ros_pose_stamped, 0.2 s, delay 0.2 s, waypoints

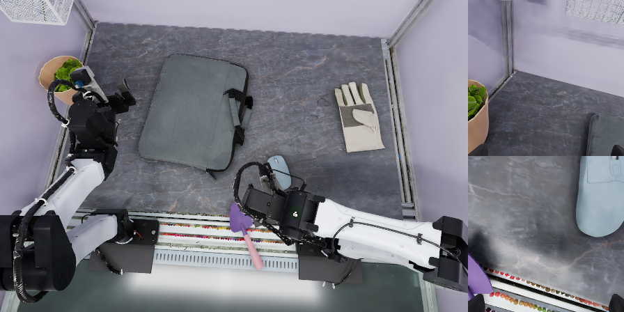R 97 -120 88, 28 5 -96, 37 -93 6, 93. L 379 354 201, 96 22 -18, 25 -96 12, 93. Camera -15 -12 846, 31 1 -95, 6 -100 1
right_pose: {position: {x: 0.0975, y: -0.1199, z: 0.0883}, orientation: {x: 0.971, y: 0.193, z: 0.142, w: 0.003}}
right_gripper: {position: 0.0932}
left_pose: {position: {x: 0.3793, y: 0.3537, z: 0.2006}, orientation: {x: -0.756, y: -0.134, z: -0.640, w: 0.033}}
left_gripper: {position: 0.0932}

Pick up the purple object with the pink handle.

right_pose: {position: {x: 0.0466, y: -0.0946, z: 0.0903}, orientation: {x: 0.975, y: 0.213, z: 0.063, w: 0.008}}
